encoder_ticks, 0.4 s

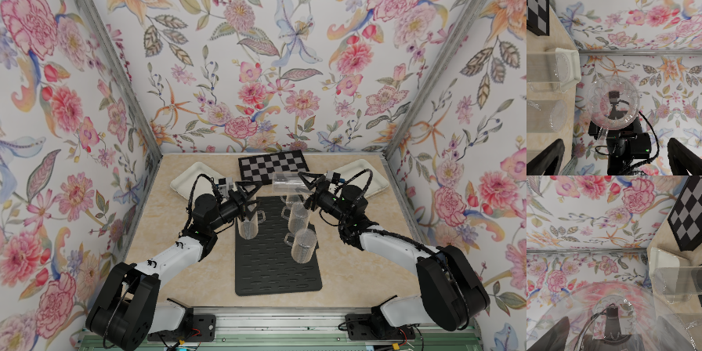R joints 24 83 41 40 -21 90, 377 -68 260, 71 71 -3, -3 -1 -100, 73. L joints -22 77 35 42 32 -91, 332 69 263, 58 -82 0, 1 1 100, 91. Camera -121 59 901, 64 -1 -77, -1 -100 0
2325,2991,2516,2502,1813,3073,73,1793,2920,2441,2526,2414,1012,91

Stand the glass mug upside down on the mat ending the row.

2323,2990,2521,2492,1808,3071,32,1730,3049,2560,2522,2362,1003,92
